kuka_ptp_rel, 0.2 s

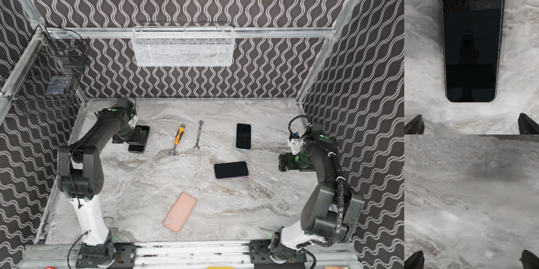R joints -19 89 67 -59 -3 -19, 288 -395 104, 15 0 -99, 0 -100 0, 90. L joints -6 116 93 -54 0 -2, 436 259 73, 20 -2 -98, -7 -100 0, 90. Camera -101 -9 935, 55 -3 -83, -2 -100 2

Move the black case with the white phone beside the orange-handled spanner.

R: GRIP(90.8)
L: PTP_REL {A1 0.04, A2 -0.12, A3 -0.37, A4 0.10, A5 0.01, A6 -0.04}
L: GRIP(90.3)
